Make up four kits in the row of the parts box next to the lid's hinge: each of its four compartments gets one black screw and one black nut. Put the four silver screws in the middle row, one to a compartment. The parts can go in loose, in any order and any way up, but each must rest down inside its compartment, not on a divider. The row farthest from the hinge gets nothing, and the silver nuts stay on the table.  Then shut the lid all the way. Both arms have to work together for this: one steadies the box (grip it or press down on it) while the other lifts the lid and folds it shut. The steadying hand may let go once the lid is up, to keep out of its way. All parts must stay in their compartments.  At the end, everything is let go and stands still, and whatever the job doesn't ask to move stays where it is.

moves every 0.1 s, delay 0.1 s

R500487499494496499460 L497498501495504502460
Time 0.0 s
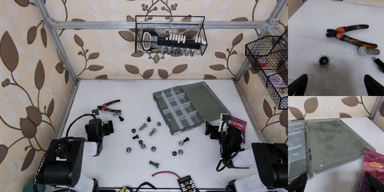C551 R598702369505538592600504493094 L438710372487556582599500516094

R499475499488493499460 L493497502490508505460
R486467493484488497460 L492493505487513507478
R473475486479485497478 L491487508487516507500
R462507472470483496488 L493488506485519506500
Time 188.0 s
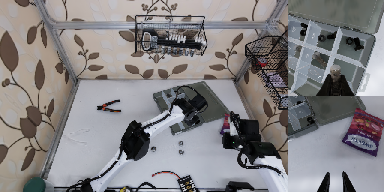C551 R599690341505585553600499492020 L560699377522587544559524423015

L498499500
L498499500
L498499499
L499499499
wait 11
R503502514500498499510 L498508501
R506504527500496498510 L497517503
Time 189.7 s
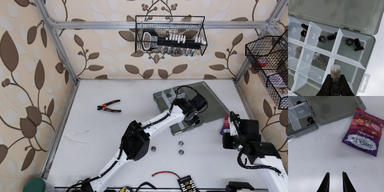C551 R600690341505585553600499492022 L560699377522587544559524423015

R508504540501495497506 L497521503
R508501549502493497500 L500514506502499497490
R507495552506492497500 L502504508504499495490
R508490555508491497500 L502498508504499495490
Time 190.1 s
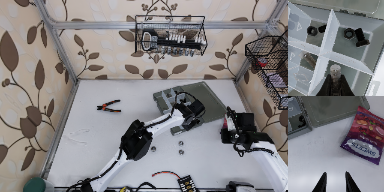C551 R602696350506588547600496495030 L559710376520589542558524422015

R508492555507490497500 L500499507503499497490
R508495553506490497500 L499502507502499498490
R508496552505490497500 L498502506
R507497551505491497500 L497501505
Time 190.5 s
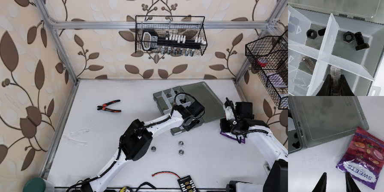C551 R606697366504587549600493503030 L560710377523587544558524422015

R507497551505491497500 L496501505
R507499550505491497500 L495500504500498500514
R508500550504491498500 L495500504500498500508
R508500548504491498500 L495501504500498500506
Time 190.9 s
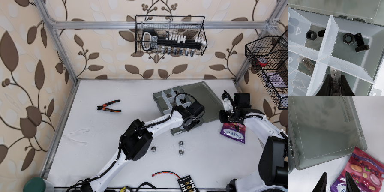C551 R608699381503587550599490510030 L560711377523587544558524422025

R508500549503491498500 L494491504
R507501548503491497500 L495482503
R507502547503491497500 L495473502
R507505544502491498500 L496462501
